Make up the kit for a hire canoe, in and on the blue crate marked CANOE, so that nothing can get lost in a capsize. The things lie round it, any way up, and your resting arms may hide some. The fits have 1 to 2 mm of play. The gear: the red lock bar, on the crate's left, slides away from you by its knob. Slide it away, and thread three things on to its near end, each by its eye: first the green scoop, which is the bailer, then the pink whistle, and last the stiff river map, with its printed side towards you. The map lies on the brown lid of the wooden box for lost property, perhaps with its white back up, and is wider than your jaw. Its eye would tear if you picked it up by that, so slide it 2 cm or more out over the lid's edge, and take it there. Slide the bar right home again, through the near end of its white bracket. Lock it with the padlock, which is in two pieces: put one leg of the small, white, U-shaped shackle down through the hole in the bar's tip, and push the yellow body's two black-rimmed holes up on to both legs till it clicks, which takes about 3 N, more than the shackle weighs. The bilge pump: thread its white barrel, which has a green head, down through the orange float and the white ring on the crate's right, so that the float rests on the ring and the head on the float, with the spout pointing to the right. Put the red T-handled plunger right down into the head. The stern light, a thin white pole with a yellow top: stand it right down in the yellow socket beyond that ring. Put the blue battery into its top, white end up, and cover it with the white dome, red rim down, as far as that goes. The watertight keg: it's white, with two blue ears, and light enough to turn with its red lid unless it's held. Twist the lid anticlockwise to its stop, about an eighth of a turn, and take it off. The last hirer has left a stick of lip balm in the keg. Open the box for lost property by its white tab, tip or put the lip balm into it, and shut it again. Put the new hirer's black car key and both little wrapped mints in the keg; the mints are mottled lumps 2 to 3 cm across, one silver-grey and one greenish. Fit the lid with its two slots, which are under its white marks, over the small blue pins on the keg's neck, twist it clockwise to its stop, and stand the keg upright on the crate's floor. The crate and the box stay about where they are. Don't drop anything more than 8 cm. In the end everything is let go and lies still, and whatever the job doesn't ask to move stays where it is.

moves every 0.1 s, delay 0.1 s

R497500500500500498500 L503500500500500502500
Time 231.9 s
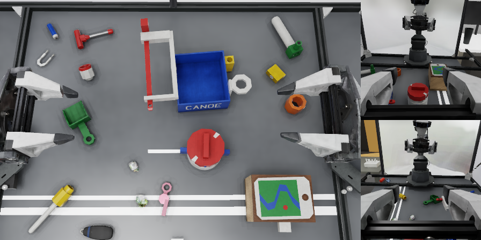C574 R539625289400495501501497600064 L458625289600499500500496400065

R493500500500500496500 L506501500500500504500
R479500499500499486500 L519500500500500513500
R467499498500499478500 L530498500501500520500
R458501497499499469500 L540502500501500530500
R454503496499499462500 L545504500501501536500
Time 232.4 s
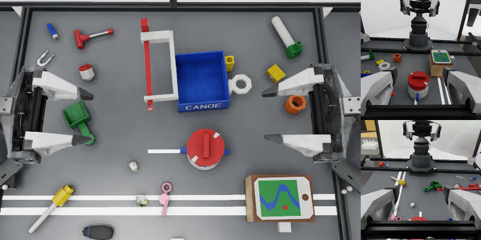C574 R531628289401517500499496600064 L466629289598520500501496400065

R458505495499499459500 L541505501501501540500
R463507496499499458500 L536506501501501541500
R477511502502500462500 L527508510502500536469
R489515507503499465500 L520508518502500532469
R505523519507498473500 L513508535502499523482
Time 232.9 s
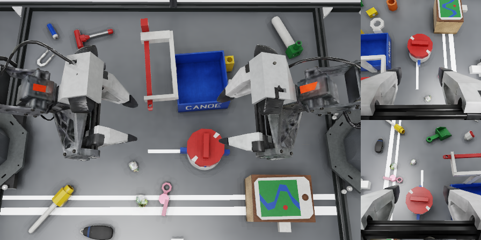C574 R516636289431573500497497600064 L482636289568573500501499400045

R516529529509497478500 L509508548501498515500
R526534536509496482500 L504508560501497507500
R532537537509495483500 L501509565500496503500
R539540535508494482500 L497507567500496501500
R543541533507494482500 L494507566500497500500
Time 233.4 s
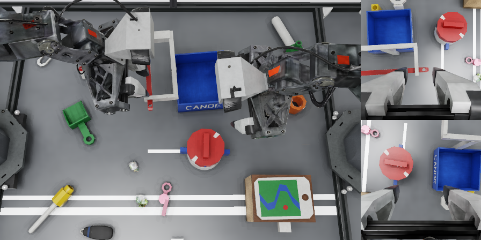C574 R525652302461592508487486598064 L485646312549587503503501400035

R547541529505493481500 L490506566500497499500
R550539527504493481500 L487505565499496498500
R554537523502492481500 L484504562499496497500
R556536520501492480500 L483504560500496497500
R558534515499492480500 L487505549500497497500
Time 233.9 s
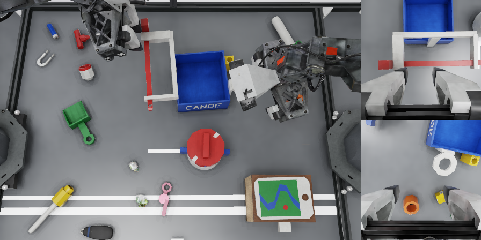C574 R546671315489599511470486594064 L479654341546588503507500400035

R558532511497491481500 L491506539500498496500
R551530507496493484500 L500504523501499496500
R543528505496494487500 L505502514502499496500
R527524502498497492500 L507498505502500497500
R515520501499498496500 L506493502502500497500
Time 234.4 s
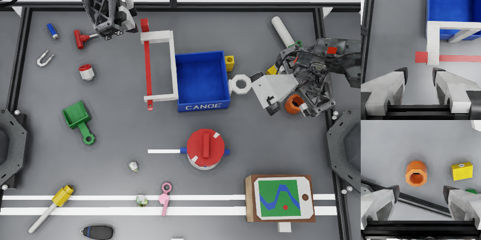C574 R568685319513599507457499590064 L476662354547588504511499401035

R507513500 L504490501501500497500
R504507499 L503488500501501497500
R502503499 L503488500501501497500
R502501499 L503487500502501497500
R502500499 L503487500502500497500
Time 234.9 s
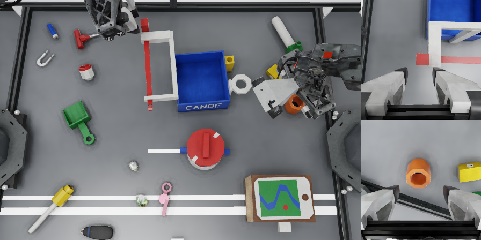C574 R570690320515599506456501590064 L476663354547588503510498401035

R502499499 L503486500502500497500
R502499499 L502486500502500497500
R502499499 L502486500502500497500
L502487500502500497500
L503486500502500497500
L502486500502501497500
L502487499502501497500
L502487500501500497500
L503486500501500497500
L502486500502500497500
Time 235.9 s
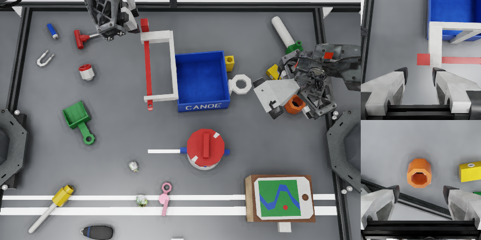C574 R571690319515599506456501590064 L476663354547588504510499401035

L503486499502501497500
L502487500502500497500
L502486500502500497500
L502486500502500497500
L502487500502500497500
L503486500502501497500
L502487500502501497500
L502486499501500497500
L502486499501500497500
L502486500502500497500
L502486500502500497500
L502487500502500497500
L502490500501500498500
L501492500
L501492499
L502490499
L501490499
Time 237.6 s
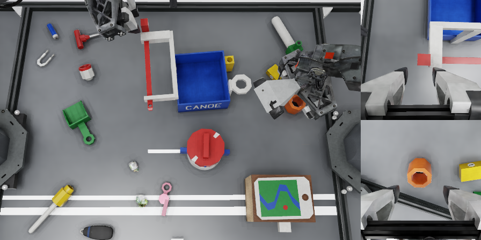C574 R571690319515599506456501590064 L476663355547588504511499401035

L501490499
L501490499
L501490499
L501490499
L501490499
L501490499
L501491499
L500491500
L500493500
L500495500
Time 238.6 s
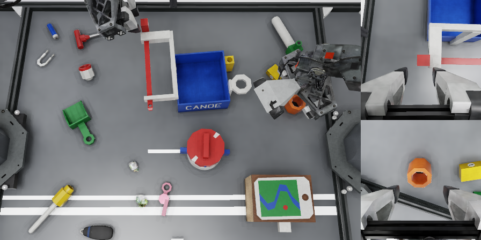C574 R571690319515599506456501590064 L477663354548588504511499401035

L501494499
L501494499
L500494500
L500494500
L501495500
L501495500
L500496500
L500496500
L501495500
L501495500
L500496500
L500496500
L503496500
L505498499
L510501498502502498500
L514504498502502498500
L512505501
L508506505
L505502513
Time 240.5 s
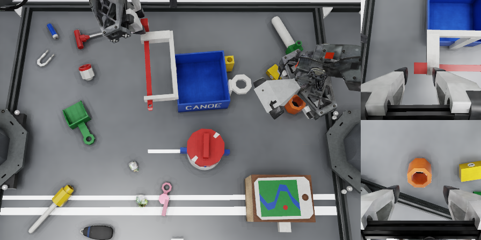C574 R571690319515599506456501590064 L480663354549587505510500400035

L502501520
L500500527
L497501533
L497499537
L496500538
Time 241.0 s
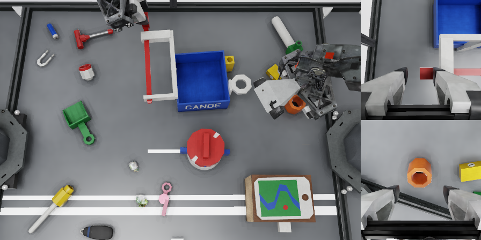C574 R571690319515599506456501590064 L481663361549587504508500400035

L496500534
L496500530
L497499525
L497500521
L497500516
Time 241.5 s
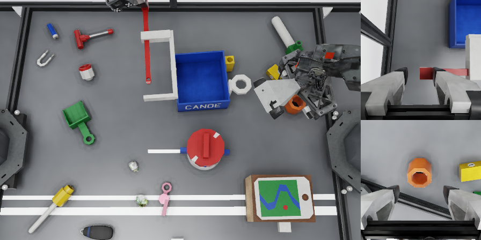C574 R571690319515599506456501590064 L480663372549587504508500400035

L497500513
L498500508
L498500505
L497497499
L496496495
L491487493
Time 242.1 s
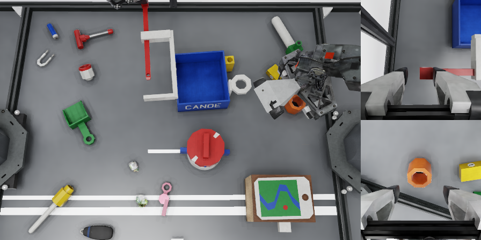C574 R571690319515599506456501590064 L480664374549587504508499400035

L487474493
L487473496
L489478499
L491486501
L495490502
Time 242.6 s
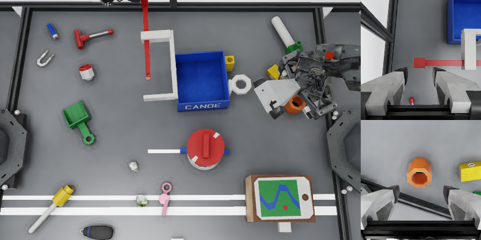C574 R571690319515599506456501590064 L476658371549587503508499400035

L497492502
L497492502
L497492502
L497492502
L497492502
L498492502
L498494502
L499497501
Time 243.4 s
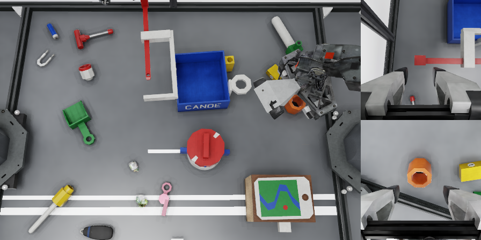C574 R571690319515599506456501590064 L475657371549587504508500400035

L500497501
L500497501
L500497501
L500497501
L500497501
L500497501
L500497501
L500497501
L500498501
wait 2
L500499500500501498500
L499499499500501496500
L496500499500501490500
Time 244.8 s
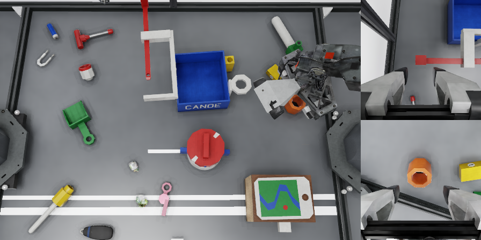C574 R571690319515599506456501590064 L475655372551586504509500400035

L494502496499501485500
L495507498499500483500
L498510499499499484500
L502511498499499490500
L504512497498499495500
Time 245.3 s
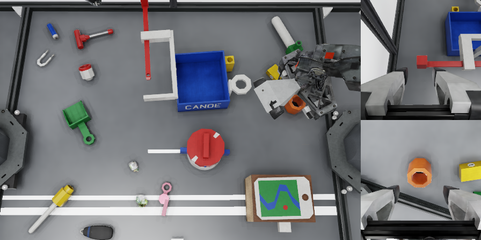C574 R571690319515599506456501590064 L474655372568573505507500400035

L506512496
L505512496
L505514495
L504515495
L503515494497502501500
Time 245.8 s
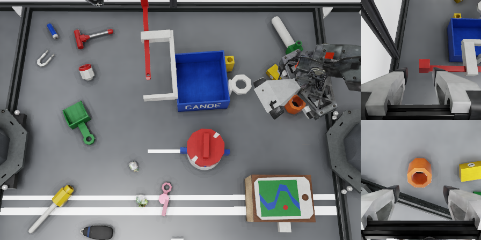C574 R571690319515599506456501590064 L475655373571570508510501400035

L503515493497502501500
L503516494497502501500
L502516494497501502500
L502516494497501502500
L502515494497501502500
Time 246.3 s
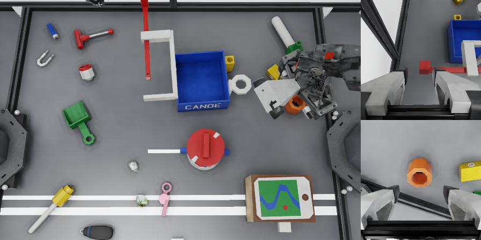C574 R571690319515599506456501590064 L475655373572569508509501400035

L502515494497502502500
L502516493497502502500
L502515494497502502500
L502516494497502502500
L503514494497502502500
L503514494497501502500
L502515494497501502500
L503514494497502502500
L502515494497502502500
L502515494497501502500
L502514495497501502500
L502515494497501502500
L502514494497502502500
L502515494497502502500
L502514494497502502500
L502514494497501502500
L502514495497501502500
L502515494497501502500
L502514494497502502500
L502512495497501501500
L501508497
L501509497
L502509497
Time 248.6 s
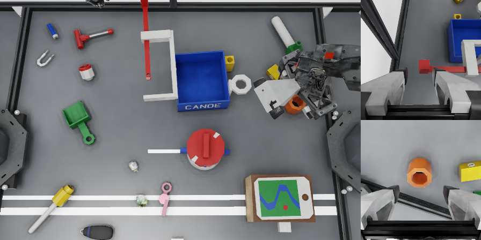C574 R571690319515599506456501590064 L475655373572569507509501400035

L502509497
L502509497
L502509497
L502509497
L502509497
L502508497
L502507498
L501505499
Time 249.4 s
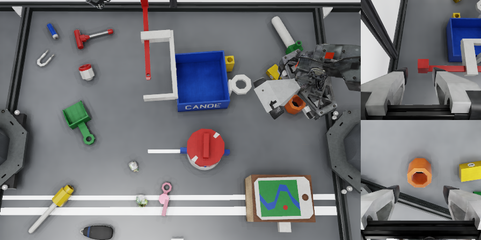C574 R571690319515599506456501590064 L475656373571570506509500400035

L501504499
L501503499
L501503499
L501503499
L501503499
L501503499
L501503499
L501502499
L501502499
L501502499
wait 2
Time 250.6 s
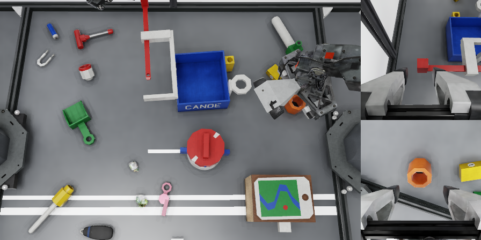C574 R571690319515599506456501590064 L476658372571570506509499400035

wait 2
L501502500
L503503500
L507509498501501501500
L509512498
L510513498
L509512499
L506508503
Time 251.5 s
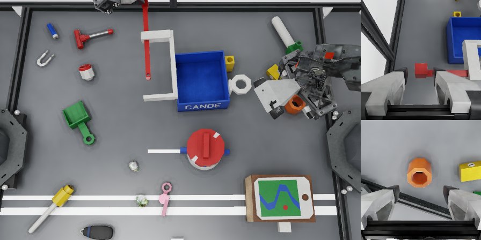C574 R571690319515599506456501590064 L479662372571570506509500400035

L503504506
L500500511
L500498513
L498497514
L497496514
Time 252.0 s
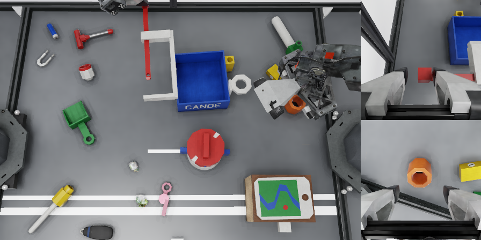C574 R571690319515599506456501590064 L481664374570571504508499400035

L497496511
L496497511
L495496507
L495496504
L493494500
